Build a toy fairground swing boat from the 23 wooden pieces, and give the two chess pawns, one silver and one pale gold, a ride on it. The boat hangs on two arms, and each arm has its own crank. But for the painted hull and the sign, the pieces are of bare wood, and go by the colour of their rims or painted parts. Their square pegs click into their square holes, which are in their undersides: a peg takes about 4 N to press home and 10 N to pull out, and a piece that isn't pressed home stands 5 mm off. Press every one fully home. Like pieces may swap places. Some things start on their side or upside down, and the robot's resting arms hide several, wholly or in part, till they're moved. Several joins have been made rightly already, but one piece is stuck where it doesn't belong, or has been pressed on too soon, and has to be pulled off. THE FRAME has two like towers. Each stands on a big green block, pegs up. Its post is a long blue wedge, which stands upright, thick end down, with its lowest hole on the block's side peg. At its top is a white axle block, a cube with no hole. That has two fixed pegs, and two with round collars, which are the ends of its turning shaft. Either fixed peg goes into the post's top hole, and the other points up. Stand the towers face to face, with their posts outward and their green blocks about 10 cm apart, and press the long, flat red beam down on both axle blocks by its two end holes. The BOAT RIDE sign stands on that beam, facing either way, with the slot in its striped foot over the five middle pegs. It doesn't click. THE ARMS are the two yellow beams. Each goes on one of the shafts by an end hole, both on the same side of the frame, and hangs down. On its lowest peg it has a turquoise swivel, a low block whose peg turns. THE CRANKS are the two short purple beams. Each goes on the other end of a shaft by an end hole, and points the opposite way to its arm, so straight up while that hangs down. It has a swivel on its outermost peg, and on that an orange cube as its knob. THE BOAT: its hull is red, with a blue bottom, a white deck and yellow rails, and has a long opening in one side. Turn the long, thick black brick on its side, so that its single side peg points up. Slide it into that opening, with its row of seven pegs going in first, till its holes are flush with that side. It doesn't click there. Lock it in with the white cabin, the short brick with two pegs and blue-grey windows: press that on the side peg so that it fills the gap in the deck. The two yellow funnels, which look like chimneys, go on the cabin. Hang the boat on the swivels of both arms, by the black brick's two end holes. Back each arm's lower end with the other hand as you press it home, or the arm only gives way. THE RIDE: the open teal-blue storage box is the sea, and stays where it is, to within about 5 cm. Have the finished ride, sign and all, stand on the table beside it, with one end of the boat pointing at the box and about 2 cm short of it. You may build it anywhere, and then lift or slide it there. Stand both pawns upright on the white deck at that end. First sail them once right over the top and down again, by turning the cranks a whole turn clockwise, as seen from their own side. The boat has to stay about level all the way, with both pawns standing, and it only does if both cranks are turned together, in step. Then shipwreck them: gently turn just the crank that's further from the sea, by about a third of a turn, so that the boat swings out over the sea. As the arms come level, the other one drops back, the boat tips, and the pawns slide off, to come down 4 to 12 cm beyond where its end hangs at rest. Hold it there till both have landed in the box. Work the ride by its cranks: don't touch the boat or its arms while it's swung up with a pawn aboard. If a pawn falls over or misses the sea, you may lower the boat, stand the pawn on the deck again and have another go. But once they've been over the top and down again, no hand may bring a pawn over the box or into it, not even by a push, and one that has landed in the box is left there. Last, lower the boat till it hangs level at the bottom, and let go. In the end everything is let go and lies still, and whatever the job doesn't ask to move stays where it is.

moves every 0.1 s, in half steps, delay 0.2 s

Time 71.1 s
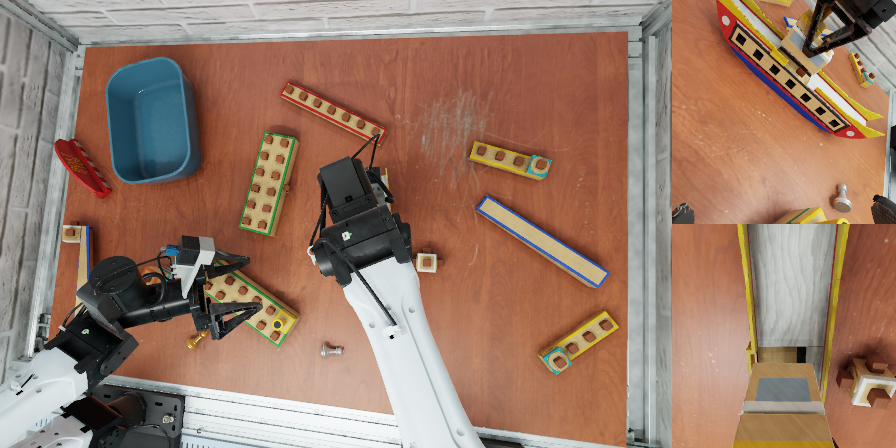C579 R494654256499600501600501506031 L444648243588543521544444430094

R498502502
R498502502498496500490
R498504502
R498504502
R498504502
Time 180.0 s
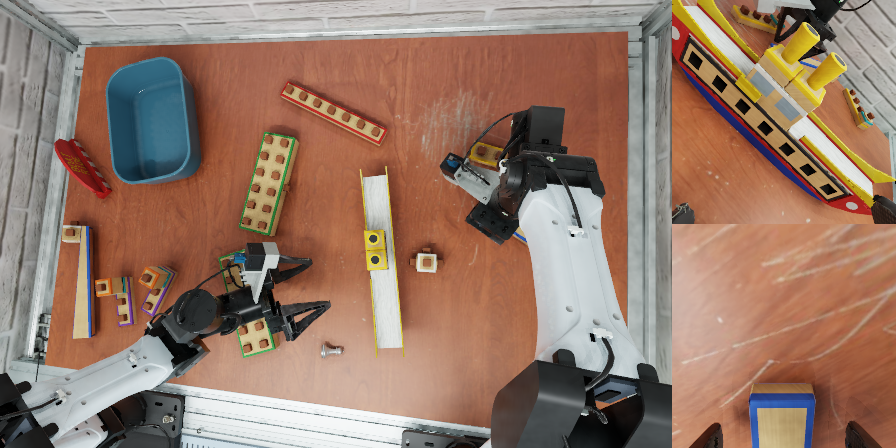C579 R543672275500600501560499580067 L470655243590530531543438434093

R498510498
R498510496
R498508496
R498508496
R498506496
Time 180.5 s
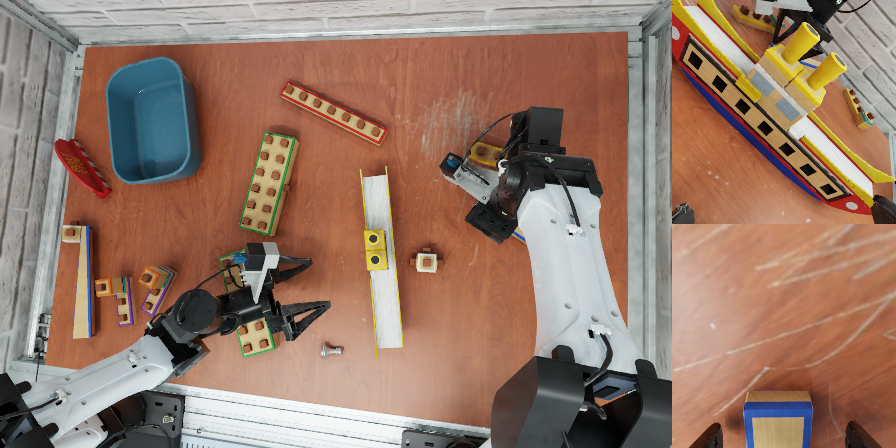C579 R543673275501600502560498580067 L470655243590530531543438434093

R498506496
R498506496
R498506496
R498506496
R498506496
R498506496
R498506496
R498504498
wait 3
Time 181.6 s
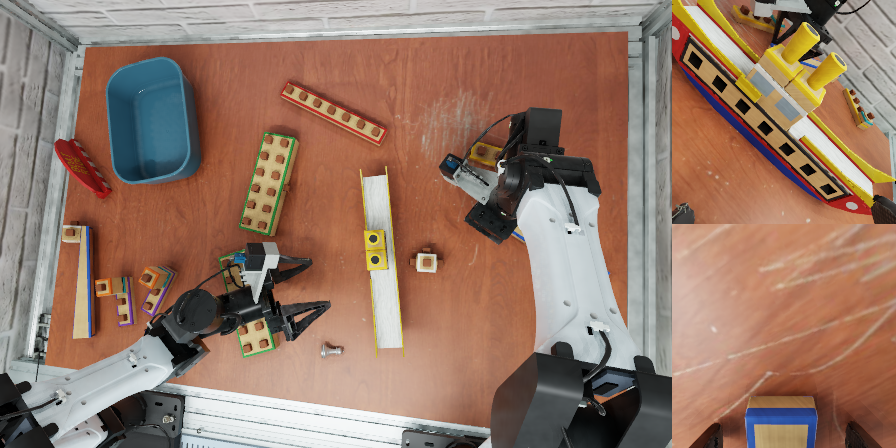C579 R543674275500600501560499580067 L470655243590530531543438434093

hold
R500500500500500500460
R500500500500500500460
R500500500500500500460
R500500500500500500469
R500500500500500500469
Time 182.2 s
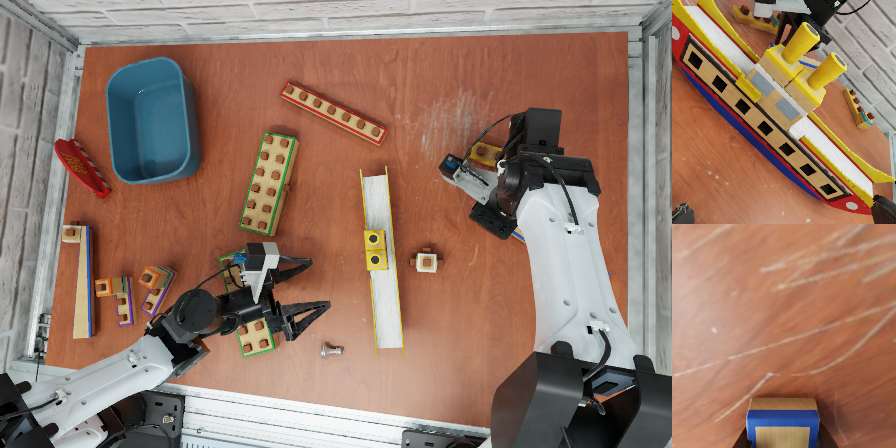C579 R543674275500600501560499580031 L470655243590530531543438434093

R500500500500500500469
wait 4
R500484500
R500468500
R487438491500512500490
R477408481502524500490
R464398472504538500490
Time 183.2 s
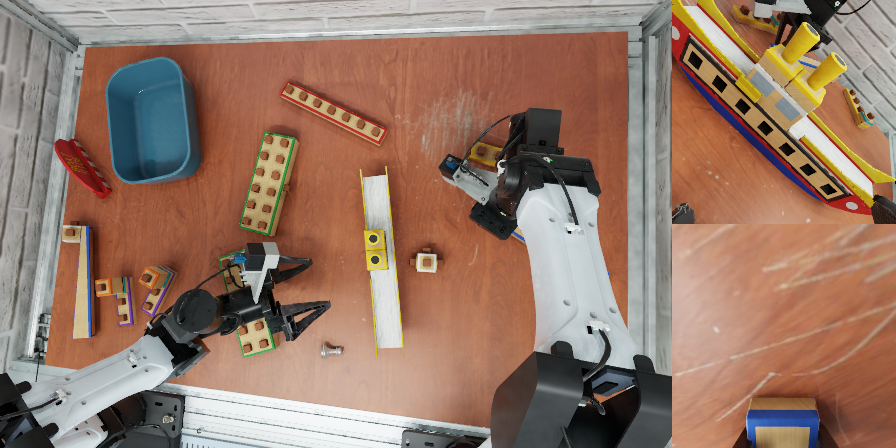C579 R543674275499600500560500580031 L470655243590530531543438434094

R454392469508548497490
R441402462508554497490
R439424450502558500490
R442444444500562500490
R446450445500564500490
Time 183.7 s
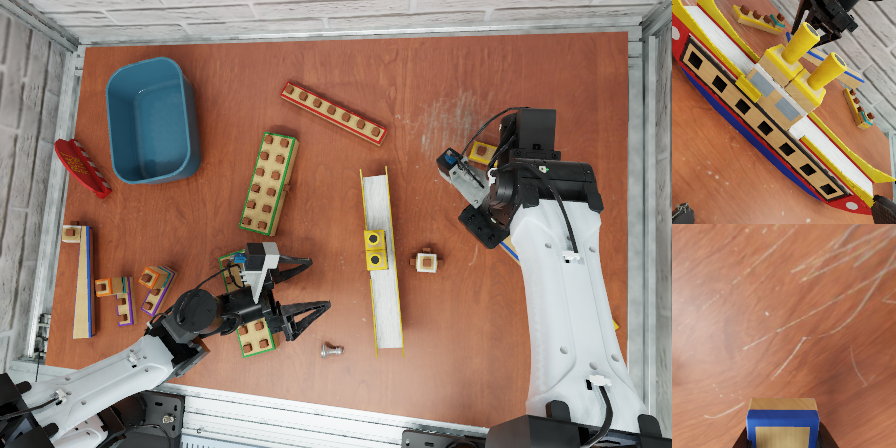C579 R538663271499600501573500568031 L470655243590530531543438434094

R447452447502566498490
R445452453506566498490
R445460453506566498490
R447466453506566498490
R466470470506550498490
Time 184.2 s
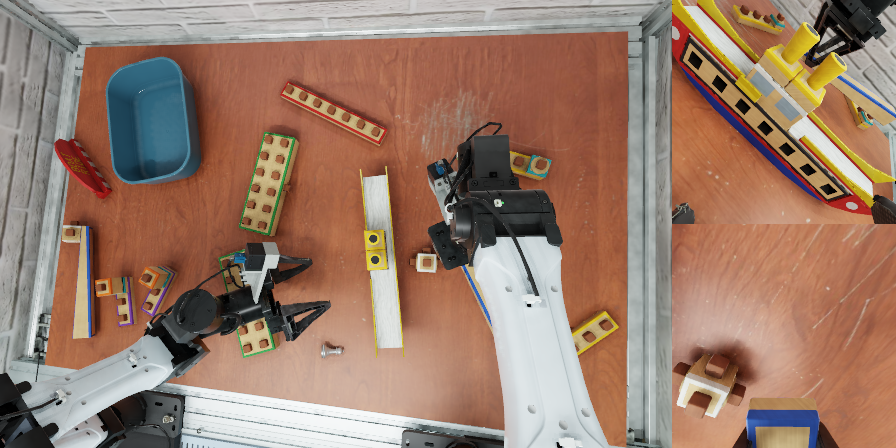C579 R526658260499600498593501536031 L470655243590530531543438434094

R471474478508546499490
R475476482510542499490
R477476483510532499490
R475478488510528499490
R478480493510526499490
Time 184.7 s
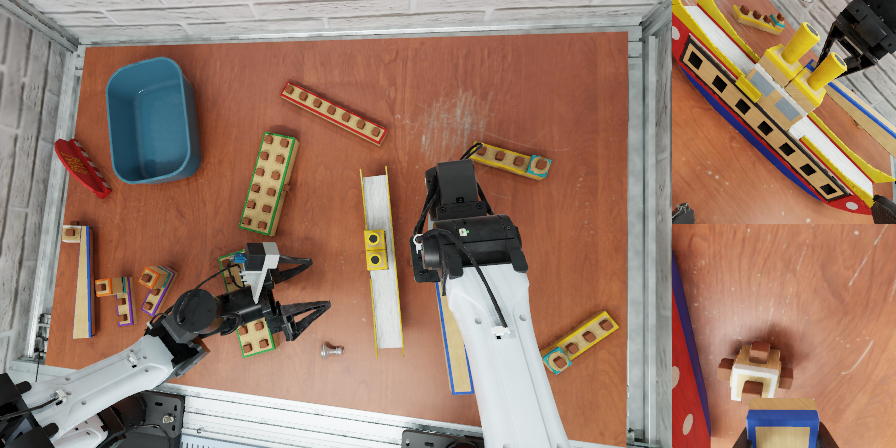C579 R519658253500600496600501510031 L470655243590530531543438434094

R484482495510522499490
R486484497510516499490
R488486501512514499490
R490488503512510499490
R490488505512508499490
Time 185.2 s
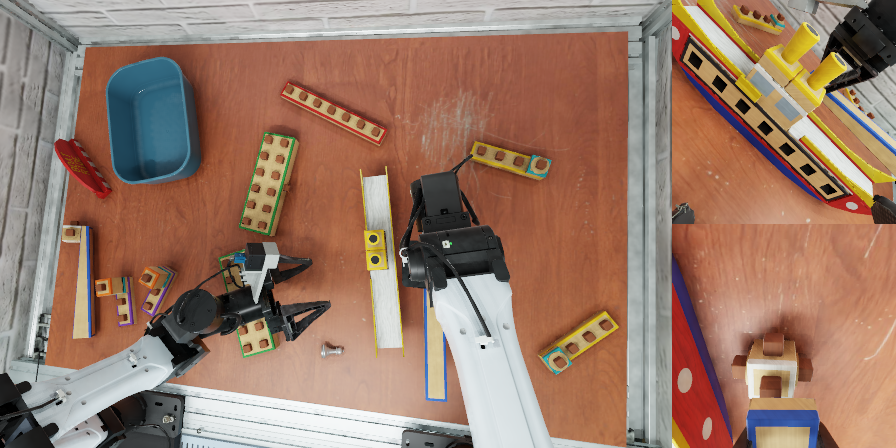C579 R517660250500600496600500498031 L470655243590530531543438434094

R492486507512506499490
R493484508512504499490
R493482508510504499490
R494482506510504499490
R494482506510502499490
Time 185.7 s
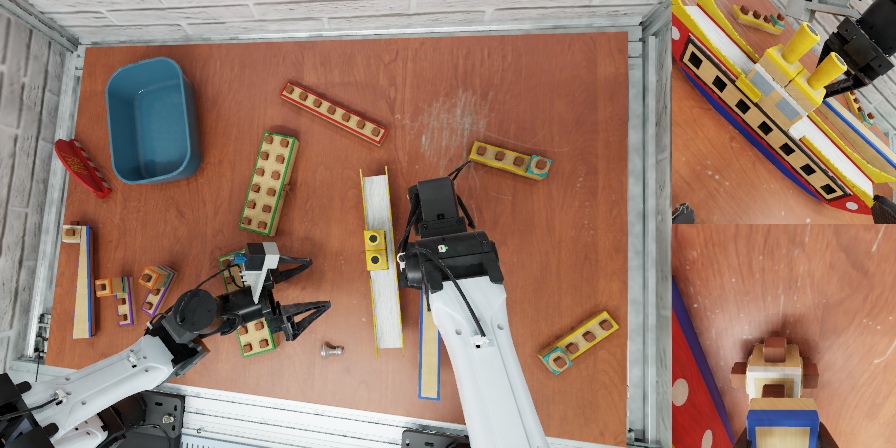C579 R516662249500600497600500495031 L470655243590530531543438434094

R494482504508502499490
R494480504508502499490
R494478504508502499490
R494478504508502499490
R494478504508502499490
R494478506508502499490
R494478504508502499490
R496478504508502499490
R496478506508502499490
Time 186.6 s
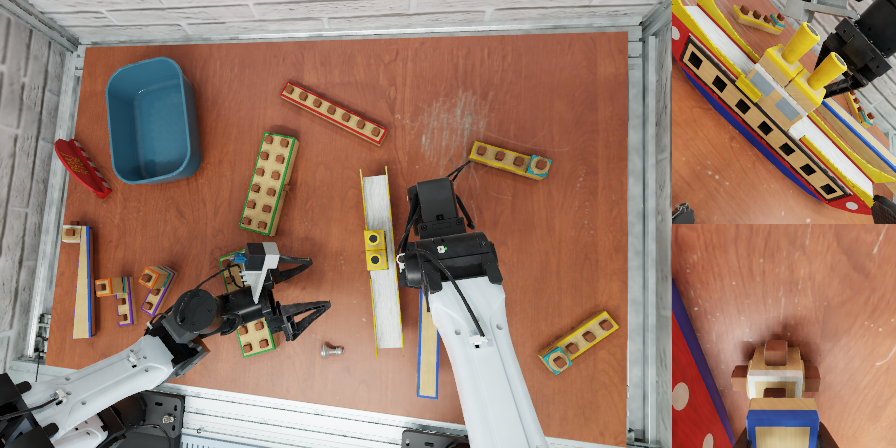C579 R516663250499600497600500495031 L470655243590530531543438434094

R496480504508502499490
R496480504508502499490
R496480504508500499490
R496480504508500499490
R496482504508500497490
R496482504508500497490
R496482504506500498490
R498482504506502500490
R498482504506502500490
R498482504506502500490
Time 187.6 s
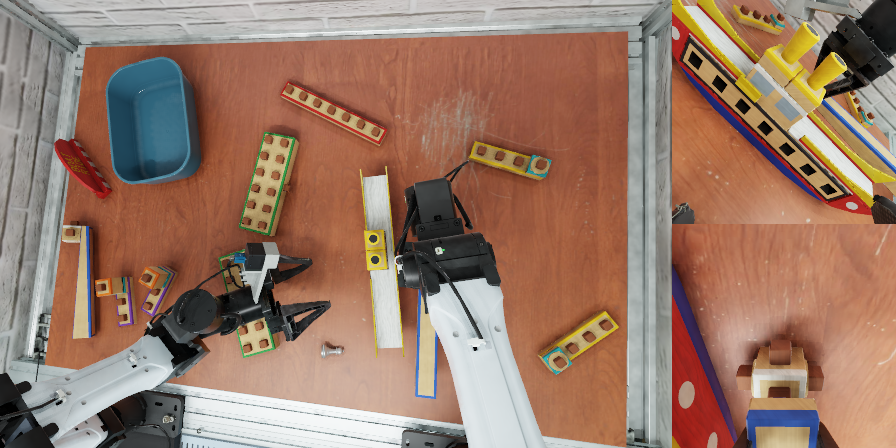C579 R515662250499600498600501495031 L470655243590530531543438434094

R500482504506502498490
R500482504506502498490
R500482504506502498490
R500482504506502500490
R500482504506502500490
R498482504506500500490
R498484504
R500486502
R500486502
R498488502
R498492500
R498494500
R498498498
R498498500
R496498502
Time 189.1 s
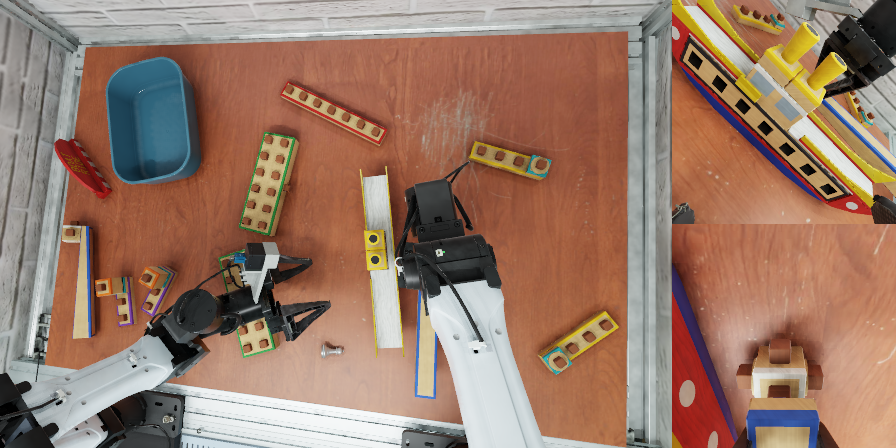C579 R515662250499600499600501494031 L470655243590530531543438434094

R496496504
R496496504
R498496502
R498494502
R498494502
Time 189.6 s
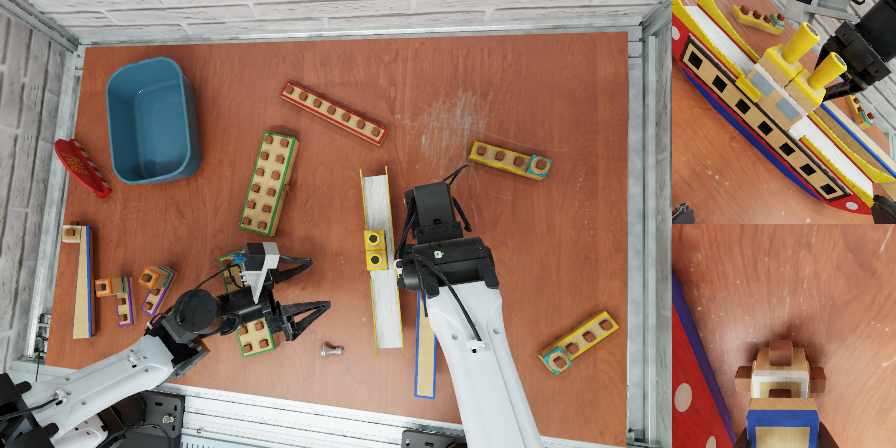C579 R515663249499600499600501494031 L470655243590530531543438434094

R498494502
R498494502
R498492500
R498492500
R498492500
R498492500
R498492502
R498492502
R500492502
R500494502
R498492502
R500492502
R500494502
R500492502
R498492502
R500494502
R500492502
R500494502
R500494502
R500492502
R500494502
R500492502
R500492502
R500492502
R498494504
R498492506
R498494506
R499494508506500500490
R499494508
R498494506
R500494504
R500496502
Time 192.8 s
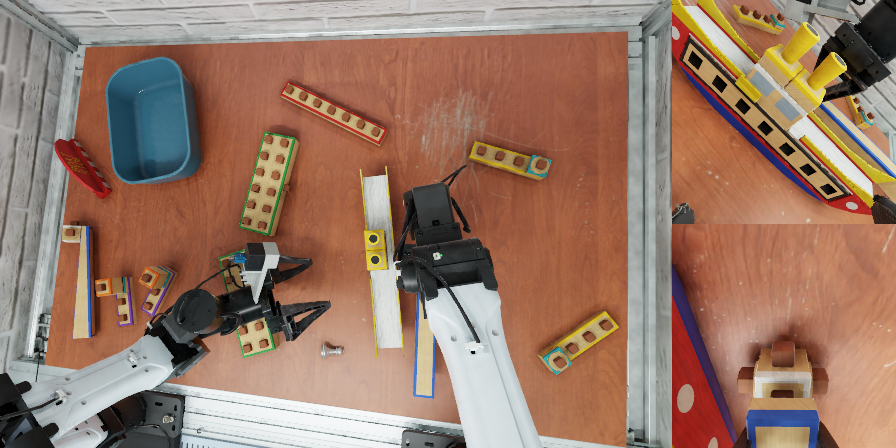C579 R515663249499600500600501494031 L470655243590530531543438434094

R500496502
R500496502
R500496502
R500496502
R500496502
R500496500
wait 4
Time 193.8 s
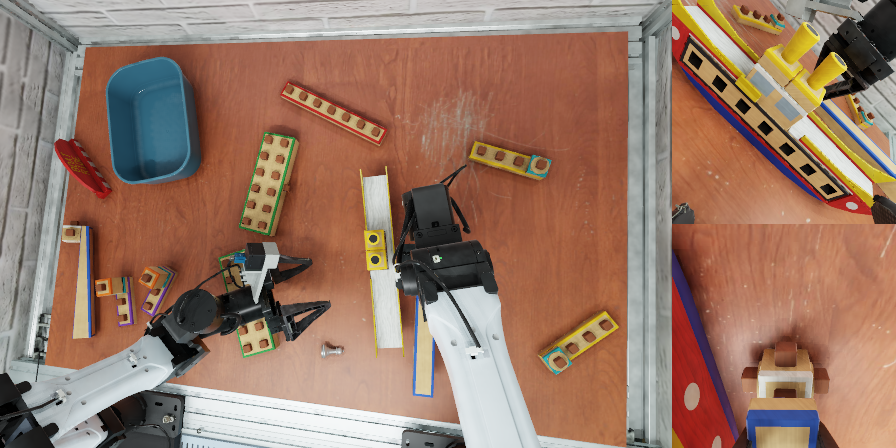C579 R514662250499600501600501494031 L470655243590530531543438434094

hold
R504500502
R504500504
R504500504
R504500504
R504500504
R504500504
R502500504
R502500504
hold
R502500504
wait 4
R500500504
R500500506
R500502504
R500504504
R500506504
R500508502
R500510500498500500490
R500512500
R502514498494500500490
R502516498
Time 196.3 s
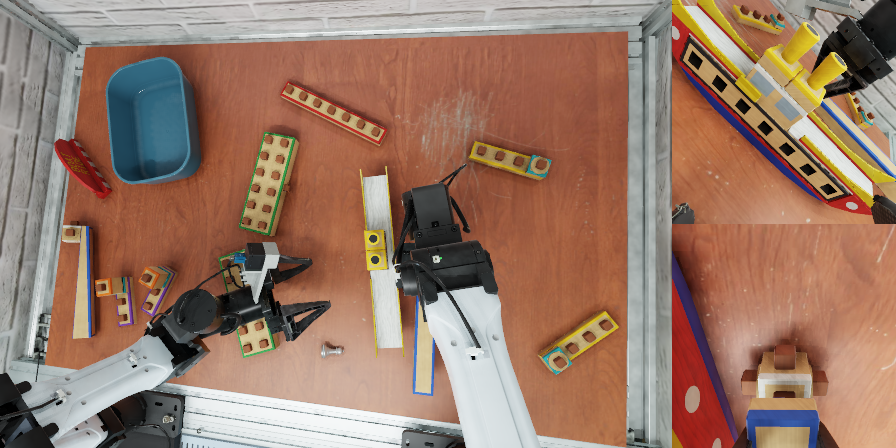C579 R514662250499600502600501494031 L470655243590530531543438434094

R502518498494500500490
R500518498
R500516500
R500516498
R500516496
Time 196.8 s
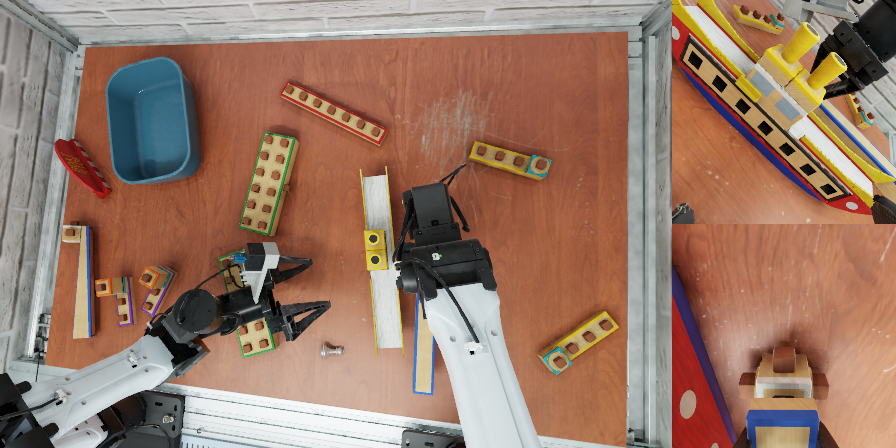C579 R515663250499600501600501494031 L470655243590530531543438434094

R502514496
R502514496494500500490
R500514496494500500490
R500514496494500500490
R502514496
R502514496
R502514496
R500514496
R502514496494500500490
R502514496
R502514496
R500514496
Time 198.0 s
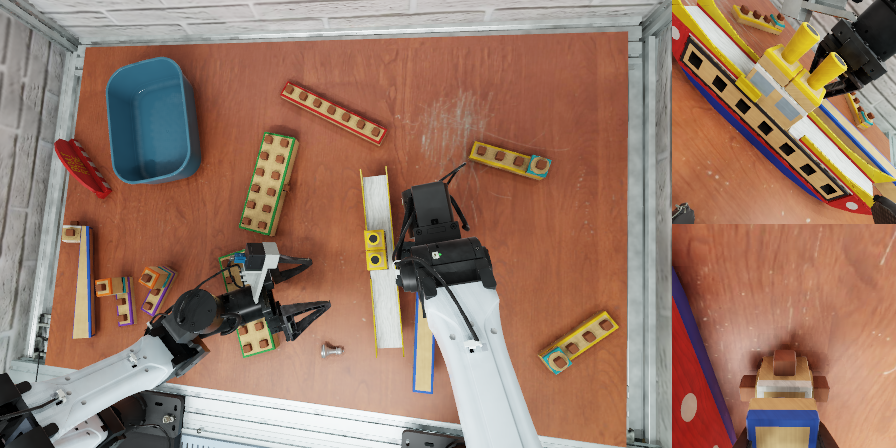C579 R514664251499600501600501494031 L470655243590530531543438434094

R500514496
R500514496
R500514496
R500514496
R502502494
R502492494498498500490
R502486494
R500480494500498502490
R500478496
R500476496502498502490
R500476498
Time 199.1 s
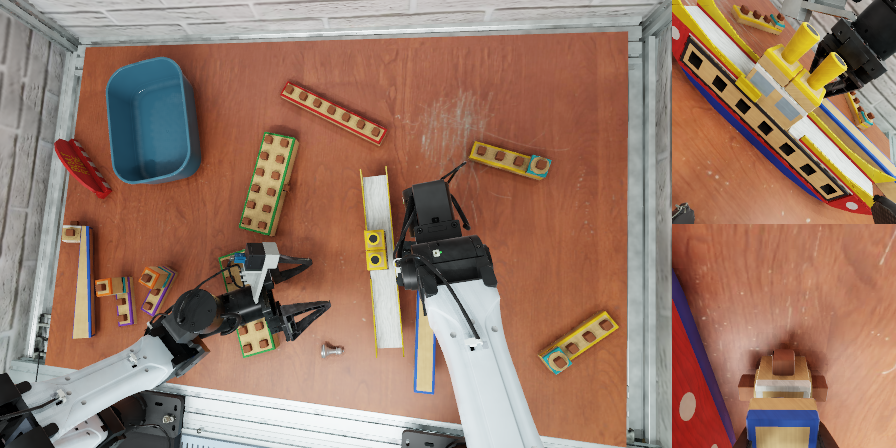C579 R515663251499600500600501495031 L470655243590530531543438434094

R498474498
R498474498
R498474498
R498474498
R498474500
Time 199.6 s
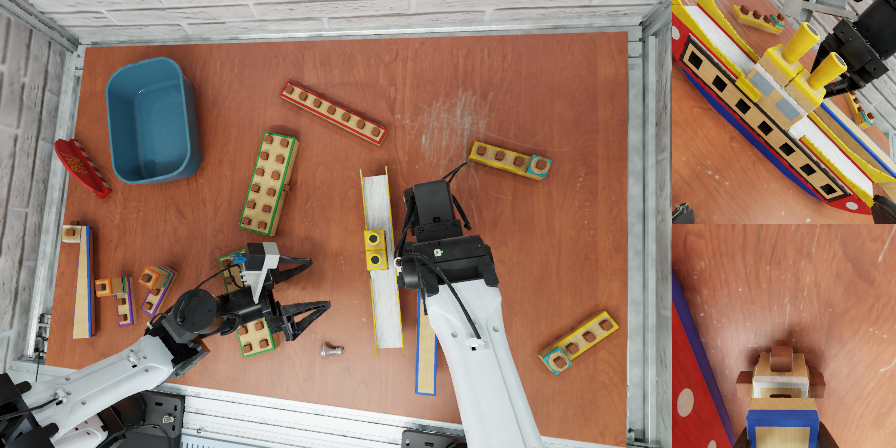C579 R515663250500600500600500495031 L470655243590530531543438434094

R498474500
R498474500
R498476500
R498476500
R498476500
R498476500
R498476500
R498476500
R498480500
R498490500
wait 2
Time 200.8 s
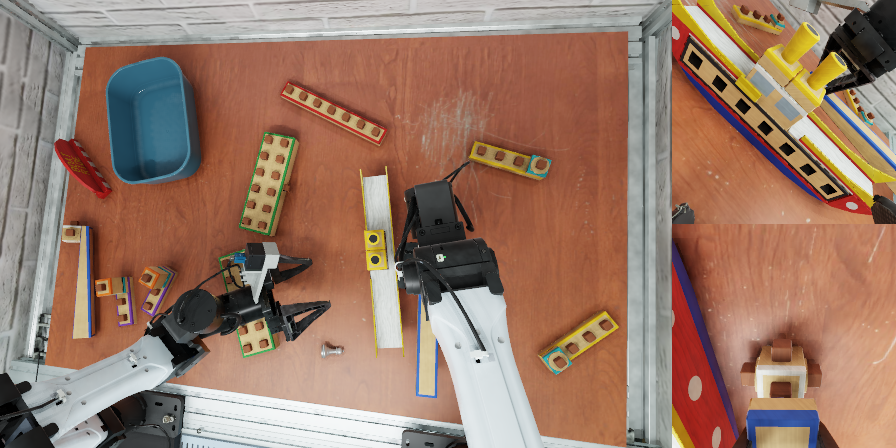C579 R515660250499600501600501495031 L470655243590530531543438434094

hold
R498502498
R498504498
R498508496
R498510496
R498512496498500500490
R498514494
R498514494
R498516494
R500518494
R499518492
R499518492
R499518490
R499518490
R499518490
R499518492
R499518492
R497516492
R498514494
R498514494
R500512494
